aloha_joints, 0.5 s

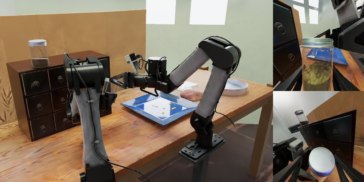R joints 12 75 27 48 -28 18, 359 -80 226, 77 64 0, 60 -73 -33, 84. L joints -21 110 48 61 56 -1, 365 -49 164, 21 -98 -3, -98 -21 5, 63. Camera -430 494 559, 70 -62 -37, -66 -75 0
[-0.372, 1.924, 0.839, 1.058, 0.979, -0.019, 0.68, 0.203, 1.312, 0.478, 0.836, -0.489, 0.318, 0.91]

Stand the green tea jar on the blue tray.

[-0.374, 1.969, 0.827, 1.143, 1.013, -0.023, 0.24, 0.122, 1.124, 0.696, 0.232, -0.524, 0.497, 0.92]
